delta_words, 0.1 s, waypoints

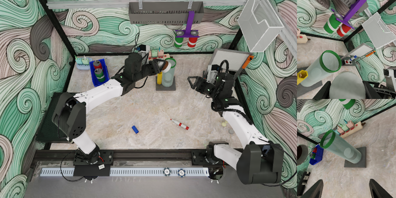R 224 666 499, -47 39 79, 77 62 14, 71. L 47 596 557, 72 23 65, 60 -68 -42, 49. Camera 876, -2 86 51, 100 2 0

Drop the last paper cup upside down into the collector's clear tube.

R right 42 down 16 away 25 tipaway 3 cw 5 tipright 8 close 7 L right 9 down 1 away 12 tipaway 3 cw 3 tipleft 12 close 3
